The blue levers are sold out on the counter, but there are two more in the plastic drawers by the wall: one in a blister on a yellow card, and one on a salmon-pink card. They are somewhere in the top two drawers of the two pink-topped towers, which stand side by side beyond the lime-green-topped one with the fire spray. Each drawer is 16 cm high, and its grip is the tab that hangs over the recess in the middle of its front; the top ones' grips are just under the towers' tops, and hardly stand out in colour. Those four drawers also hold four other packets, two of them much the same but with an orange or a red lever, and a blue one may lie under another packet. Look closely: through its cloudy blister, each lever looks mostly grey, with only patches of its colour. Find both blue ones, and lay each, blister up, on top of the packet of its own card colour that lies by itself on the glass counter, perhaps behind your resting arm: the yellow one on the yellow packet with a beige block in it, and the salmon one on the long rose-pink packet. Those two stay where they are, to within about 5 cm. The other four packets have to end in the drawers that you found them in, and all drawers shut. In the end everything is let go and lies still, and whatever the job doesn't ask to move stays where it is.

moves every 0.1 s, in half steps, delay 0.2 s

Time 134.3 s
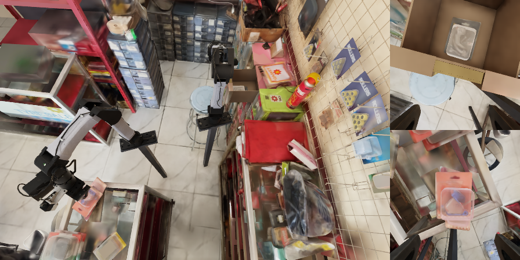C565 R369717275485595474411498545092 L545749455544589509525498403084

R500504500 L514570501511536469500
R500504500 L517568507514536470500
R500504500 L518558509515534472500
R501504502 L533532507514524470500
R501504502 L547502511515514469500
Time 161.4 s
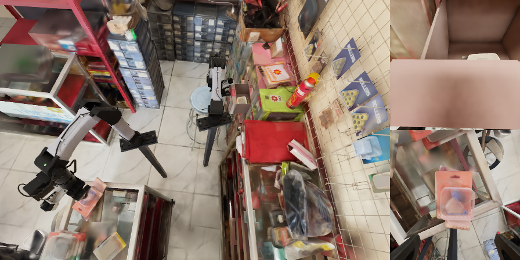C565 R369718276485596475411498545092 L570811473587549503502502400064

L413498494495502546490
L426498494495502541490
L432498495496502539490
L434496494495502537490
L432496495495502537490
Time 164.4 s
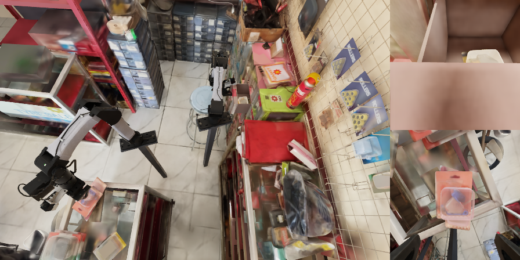C565 R369718276485596475411498545092 L575811473586551502502501400064

L596490497498500454490
L583490499498500458490
L577490500497500468490
L572492498494500476490
L565492499496500484490
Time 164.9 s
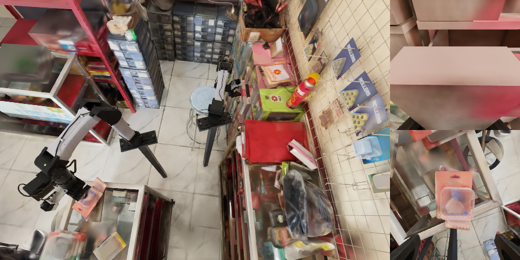C565 R369718276485596475411498545092 L592810473596529503503501400064

L559492500494500489490
L547494500494500494490
L538494500494500494490
L534494500494500494490
L533494498494502494490
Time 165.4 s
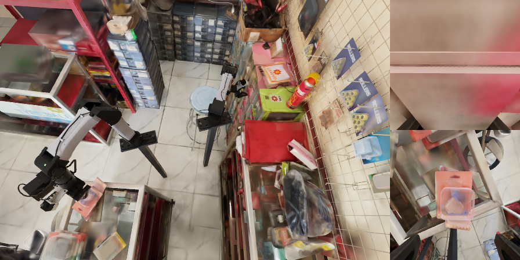C565 R369718276485596475411498545092 L604810473597523503503502400064

L541496501494502497490
L550496501494502497490
L549494499495502498490
L547494500495502498490
L538494500495502498490
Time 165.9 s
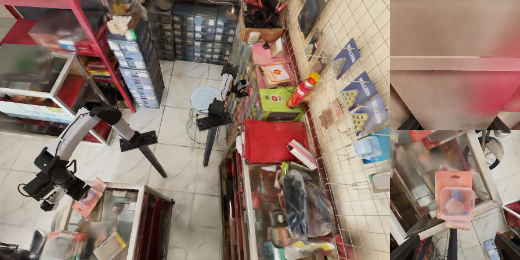C565 R369718276485596475411498545092 L605810473598521503503502400064

L530494500495502498490
L522494499493502499490
L518494500495502498490
L512494498495502498490
L506494499493502499490
L502496499494502501490
L500496500
L500496500
L499496498494502501490
L501496497494502501490
L503496496494502501490
L503496496494502501490
L503496496494502501490
L501496497494502501490
L502496499
L498494496496502500514
L494494492496502500513
L489494492497502499510
L486488499
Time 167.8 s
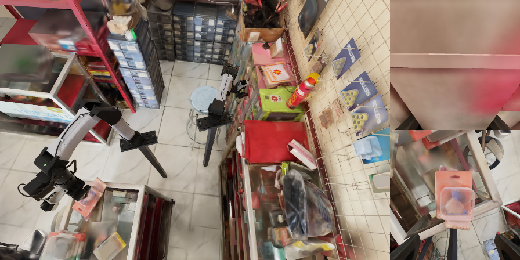C565 R369718276485596475411498545092 L604811473598521502503499400071

L477486499
L465488498
L451486501
L441482504506504494500
L446478517506506494500
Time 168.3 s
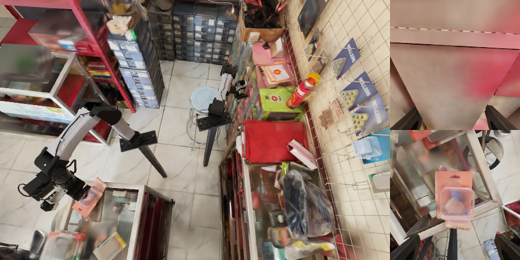C565 R369718276485596475411498545092 L601812472597523503504496400076

L455476526508508494500
L476476544508510494500
L492472563508510494500
L505472570508510494500
L509478563503508494500
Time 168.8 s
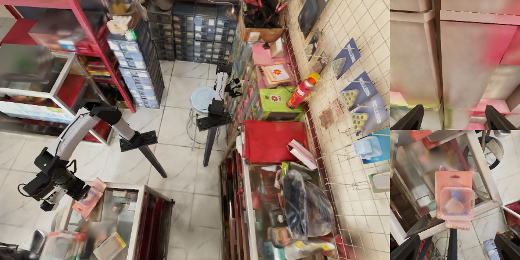C565 R369718276485596475411498545092 L592812479597524505506496400076

L514488544499508494500
L518500526494506494500
L515516503493506495500
L513530486488506495500
L505536475485506497500
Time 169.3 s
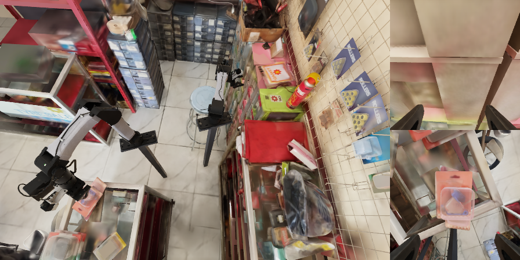C565 R369718276485596475411498545092 L595805496597522506505505400076

L505534470486506496500
L505528470489506497500
L505524470491506496500
L505524470492506498500
L505524470492506498500
